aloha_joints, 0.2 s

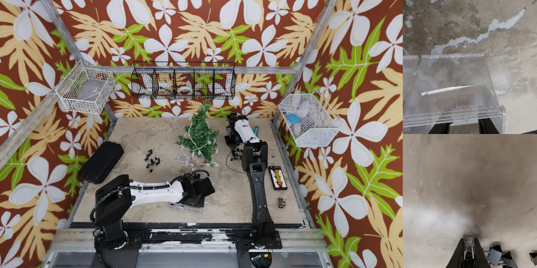R joints 7 148 135 -76 2 -4, 495 -250 14, 0 -2 -100, 19 -98 1, 11. L joints -68 106 68 -41 -10 -58, 163 -28 37, 22 -11 -97, -19 -98 7, 28. Camera -116 -51 891, 64 0 -77, 0 -100 0
[-1.180, 1.851, 1.193, -0.721, -0.177, -1.015, 0.31, 0.116, 2.591, 2.359, -1.329, 0.027, -0.073, 0.12]

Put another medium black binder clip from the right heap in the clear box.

[-1.179, 1.840, 1.193, -0.720, -0.174, -1.016, 0.31, 0.115, 2.605, 2.382, -1.353, 0.007, -0.074, 0.05]
